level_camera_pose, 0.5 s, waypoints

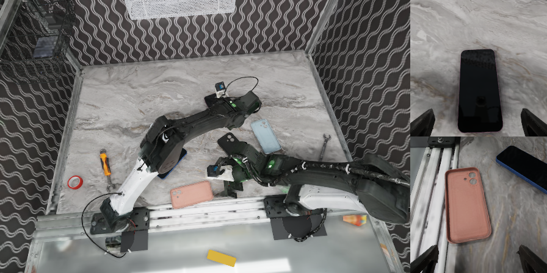R 22 792 227, -73 68 -6, -8 0 100, 93. L 49 777 526, -22 68 70, 94 -4 33, 93. Camera 848, -2 89 46, 100 2 0
R506698307427568494492500600093 L512694382478568570594496533093

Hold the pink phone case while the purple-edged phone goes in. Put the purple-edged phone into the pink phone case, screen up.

R499702301428567482477501597093 L513701380473569567593502536093
